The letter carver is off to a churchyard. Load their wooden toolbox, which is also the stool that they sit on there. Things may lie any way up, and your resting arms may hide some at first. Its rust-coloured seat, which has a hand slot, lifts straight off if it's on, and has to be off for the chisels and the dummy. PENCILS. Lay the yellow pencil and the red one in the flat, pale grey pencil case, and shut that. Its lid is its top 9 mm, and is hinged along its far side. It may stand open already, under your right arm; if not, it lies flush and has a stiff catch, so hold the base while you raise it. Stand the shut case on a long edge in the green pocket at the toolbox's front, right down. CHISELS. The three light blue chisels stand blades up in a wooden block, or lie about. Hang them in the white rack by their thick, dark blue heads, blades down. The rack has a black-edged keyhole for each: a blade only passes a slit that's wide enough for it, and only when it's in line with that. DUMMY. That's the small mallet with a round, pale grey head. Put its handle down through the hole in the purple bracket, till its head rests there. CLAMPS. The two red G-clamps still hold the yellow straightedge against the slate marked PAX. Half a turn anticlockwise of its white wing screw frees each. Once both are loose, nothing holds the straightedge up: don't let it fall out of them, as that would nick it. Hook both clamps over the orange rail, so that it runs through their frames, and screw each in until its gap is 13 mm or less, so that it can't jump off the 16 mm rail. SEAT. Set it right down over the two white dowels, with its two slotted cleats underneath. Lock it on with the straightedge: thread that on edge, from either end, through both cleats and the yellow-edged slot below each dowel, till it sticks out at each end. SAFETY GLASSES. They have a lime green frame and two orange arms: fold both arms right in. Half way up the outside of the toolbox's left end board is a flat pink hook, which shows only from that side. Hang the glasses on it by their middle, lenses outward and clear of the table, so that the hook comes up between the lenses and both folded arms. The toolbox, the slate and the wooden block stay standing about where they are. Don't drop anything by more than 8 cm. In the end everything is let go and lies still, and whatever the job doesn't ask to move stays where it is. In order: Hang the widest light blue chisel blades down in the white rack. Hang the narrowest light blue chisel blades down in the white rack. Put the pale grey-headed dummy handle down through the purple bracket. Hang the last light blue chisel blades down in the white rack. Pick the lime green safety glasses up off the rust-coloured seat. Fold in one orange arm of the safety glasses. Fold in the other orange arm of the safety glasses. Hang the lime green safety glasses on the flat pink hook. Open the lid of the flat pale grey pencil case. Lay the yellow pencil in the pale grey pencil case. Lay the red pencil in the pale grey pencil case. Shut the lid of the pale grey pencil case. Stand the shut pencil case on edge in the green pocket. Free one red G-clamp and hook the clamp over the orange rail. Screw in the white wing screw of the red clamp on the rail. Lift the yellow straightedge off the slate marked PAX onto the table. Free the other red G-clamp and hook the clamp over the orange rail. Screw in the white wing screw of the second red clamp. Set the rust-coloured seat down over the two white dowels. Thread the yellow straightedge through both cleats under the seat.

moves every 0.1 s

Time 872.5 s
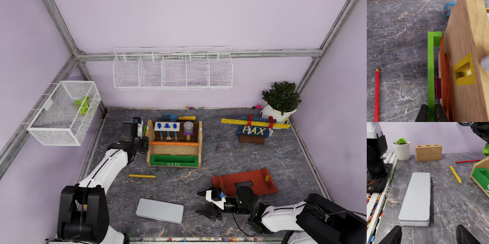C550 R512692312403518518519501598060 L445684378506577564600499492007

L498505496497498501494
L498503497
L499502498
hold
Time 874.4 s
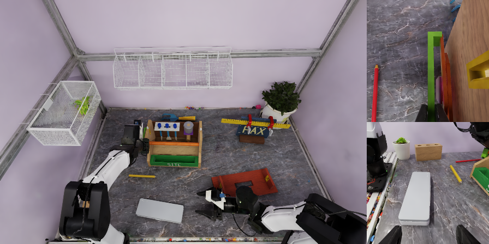C550 R512692312403518518519501598060 L444689378503577564600500496007

L501520495497502500494
L501519494497502500494
L501518493496502500494
L501518493496502501494
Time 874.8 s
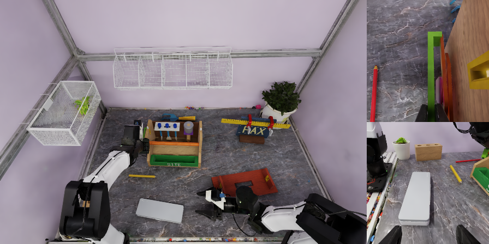C550 R512692312403518518519501598060 L444689379503576564600500496007

L501518493496502501494
L501518493496502501494
L501517493496502500494
L501510494
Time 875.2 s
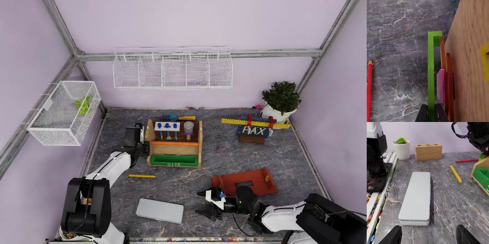C550 R512692312403518518519501598060 L444694377503579562600500495007

L500499498
L500499498
L500499498
L501499498500500500514
L501499498500500500506
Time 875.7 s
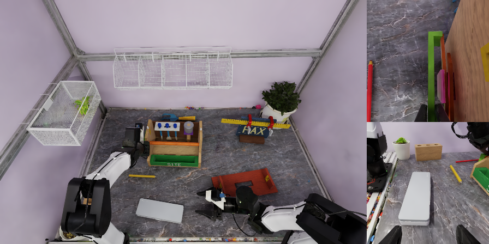C550 R512692312403518518519501598060 L444694377503579562600501495011

L501499498
L504497499
L503496500
L502496500
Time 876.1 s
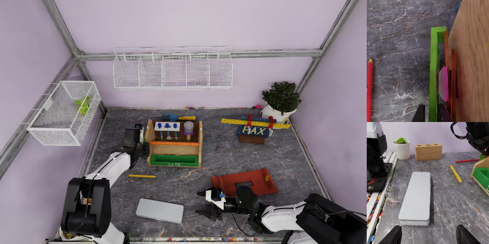C550 R512692312403518518519501598060 L444695377503579561600501495012

L502496500
L503489494
L504482488
L498472480
L490465475
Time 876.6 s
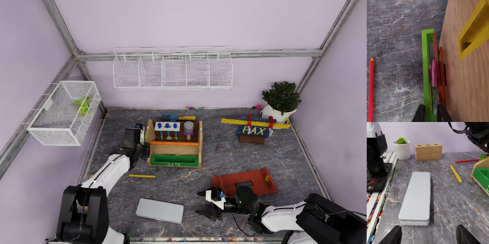C550 R512692312403518518519501598060 L446688373505578562600500492012

L486476481
L488490488
L490504495497498501500
L491507498497498501500
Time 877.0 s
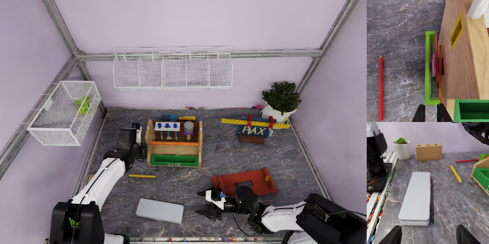C550 R512692312403518518519501598060 L445683369505578563600500492012

L491505500
L491504501
L492504502
L495504502
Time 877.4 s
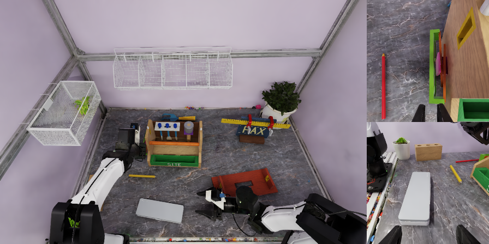C550 R512692312403518518519501598060 L443683369504578562600500493012

L498504502
L499503501
hold
hold
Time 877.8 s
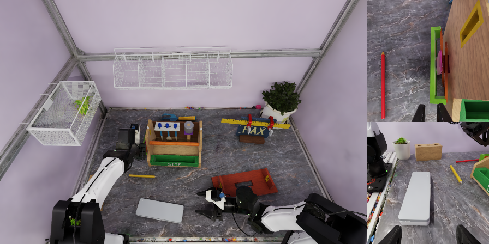C550 R512692312403518518519501598060 L443684369504579562600500493012

L500498502
L500498502
L500498502
L500498502
L500499501
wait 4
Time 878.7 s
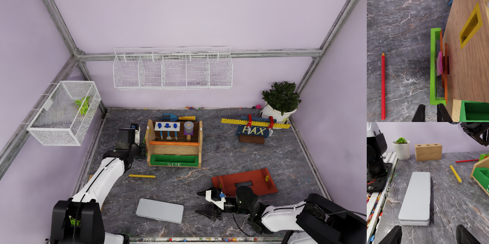C550 R512692312403518518519501598060 L443684369504578562600500493012

L507502482498514502540
L514505464495529505540
L520507448494541507540
L525502441494548508537
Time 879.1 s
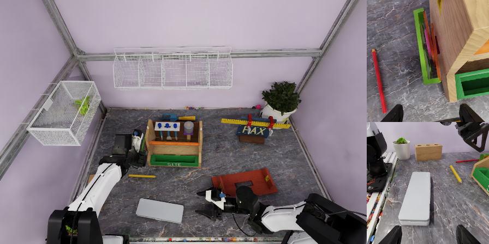C550 R512692312403518518519501598060 L444686361513581557596505471068

L528504438493551508528
L529508435491553509510
L530511431490554508500
L530512428490554508500
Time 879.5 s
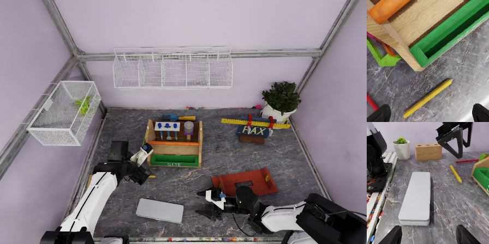C550 R512692312403518518519501598060 L451687346528586542570511430087

L530510426490554507500
L529509425489554507500
L529509424489554507500
L526509423488554507500
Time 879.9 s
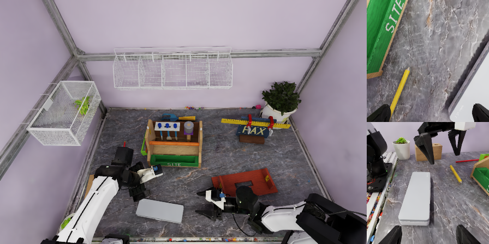C550 R512692312403518518519501598060 L459690330534592519526510404087

L522518427489549506500
L518526433489544505500
L510529451491529503500
L504525470494516501500
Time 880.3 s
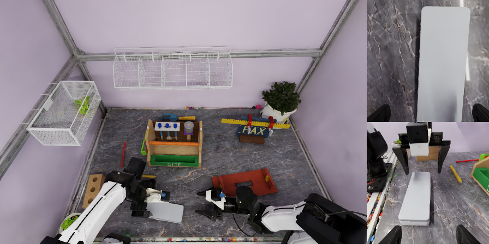C550 R512692312403518518519501598060 L465698314532595498485502401087

L501514485497507500500
L501506491498504500500
L501501493498502500500
L500500492497502500500
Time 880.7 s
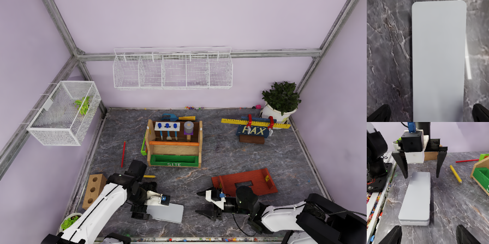C550 R512692312403518518519501598060 L465701313532595498482504402087

L500500490496501500500
L500500490496501500500
L500500490496501500500
L500500492496501500500
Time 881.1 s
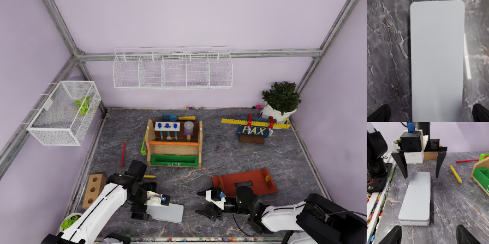C550 R512692312403518518519501598060 L465701313532595497481503402087

L500500493497501500500
L501500496
L501500498
hold
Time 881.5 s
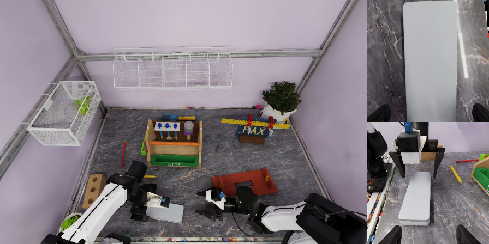C550 R512692312403518518519501598060 L465701311531595494481501402087

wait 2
L501506501
L500511501
L500514501500499499500
L500509503
L501507506502499498500
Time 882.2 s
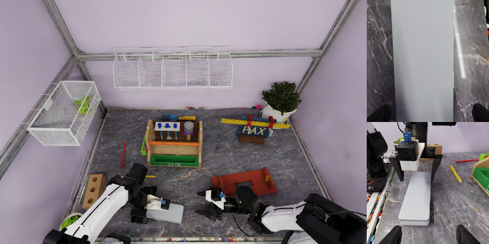C550 R512692312403518518519501598060 L465705310531595492480498402087

L501507506503499498500
L501509505
L500509505
L501509506
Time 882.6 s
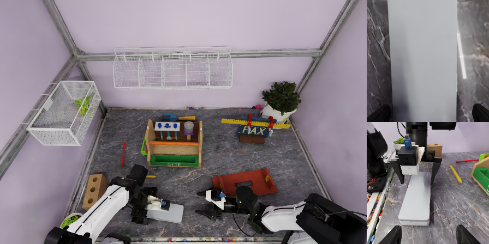C550 R512692312403518518519501598060 L465707310531595492480499402087

L501506506
L501503505
L501501505
L500500504
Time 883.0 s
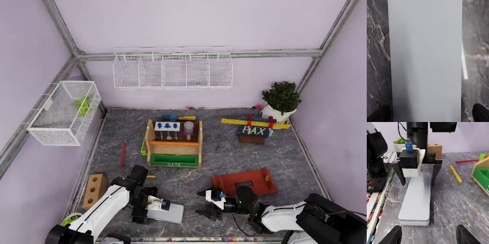C550 R512692312403518518519501598060 L465708310531595493480499402087

L500500503
L500500503
L500500503
hold
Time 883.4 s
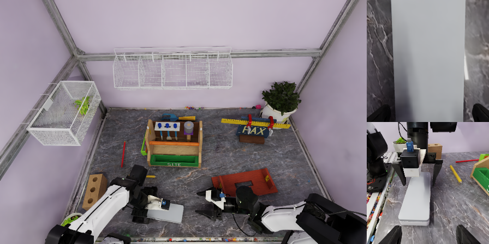C550 R512692312403518518519501598060 L465708311532595494481500402087

hold
hold
L500500500500500500462
L500500499499500500462
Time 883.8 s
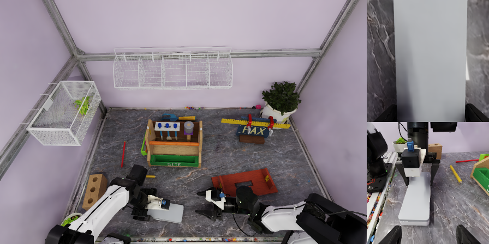C550 R512692312403518518519501598060 L465708311532594495481501402069

L500500499499500500480
L500500499499499500483
L500500500500500500483
L500500500500500500483
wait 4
R486516502500500500528 L499490502500499498490
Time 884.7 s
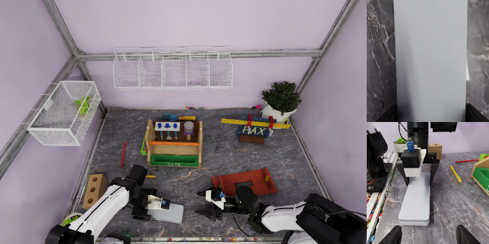C550 R512692312403518519519500598066 L465708311533594495481501402067

R471531504499500500529 L499479504499499495490
R466530504499500500516 L496477515498499482490
R470512504501501503500 L495477527498500469490
R482489506504502507500 L497485525498501468490
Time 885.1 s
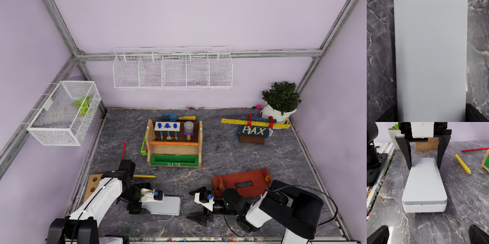C550 R503702313404521517518502598088 L460705317548588492490497401067

R490488505503502505500 L504487517500505472490
R497498501 L510487508504507481490
R499503499 L509491503504506489490
R499502498 L507493501503504494490
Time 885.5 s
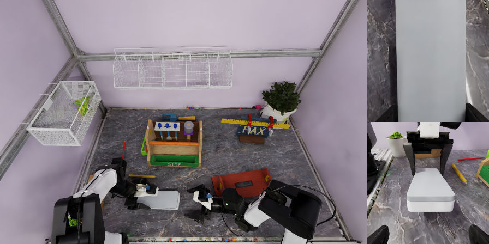C550 R502700314403518519520500598088 L461703320562578491486500401067

R499502498 L505494500502503496490
R499503498 L504495500501502497490
R499502498 L503495500
R500502499 L503496500
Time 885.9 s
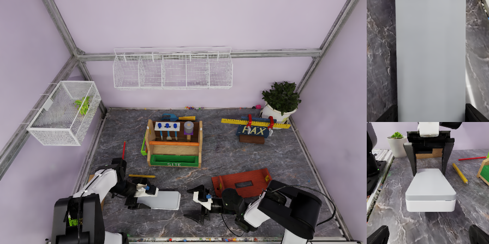C550 R502700314403518519519501598088 L462703320564577491484502401067

R500502500 L502496500
R500502500 L501497500
R500502500 L500498501
R500502500
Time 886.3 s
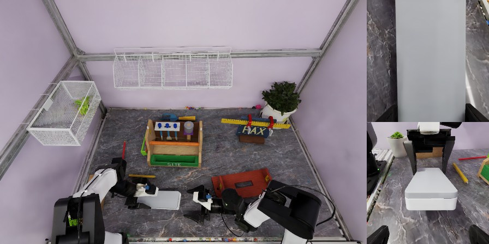C550 R502700314403518519519501598088 L462702320564576491484502401067

hold
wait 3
R490502502
R482503504500500498500
R478504505
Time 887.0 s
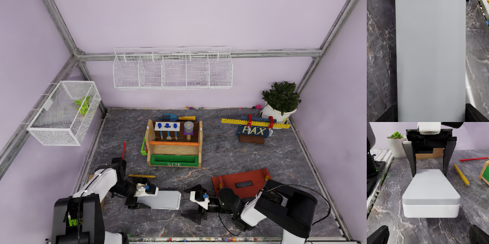C550 R498700315403518518519500598088 L462702320564576491484502401067

R486504503
R490507503499501497500
R492507502499501496500
R490505502499500497500
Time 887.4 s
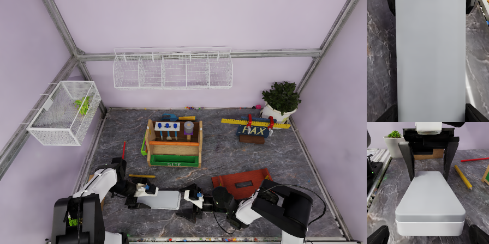C550 R493701316404519518519500598088 L462702320564576491484502401067

R491504502
R492506502
R492506502
R492505501
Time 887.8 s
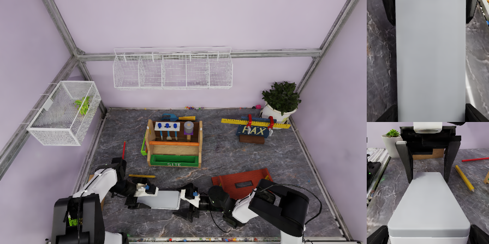C550 R490701317404520518519500598088 L462702320564576491484502401067

R493503501500500498500
R496503500
R499503500
R501503500
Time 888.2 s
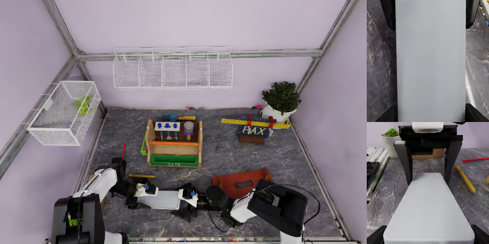C550 R489702317404521518519501598088 L462702320564576491484502401067

R501502500
R501501500500500499462
R500501500500500499462
R500500500500500500479
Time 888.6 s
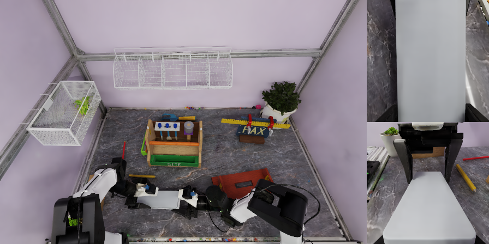C550 R489702317404522518519501598067 L462702320564576491484502401067

R500500500500500500484
R500500500500500500484
R500500500500500500484
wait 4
R501500502501500500490 L500499500494502501490
R501501503502500499490 L500497500489504502490
R502501503504500499490 L499496499484505502490
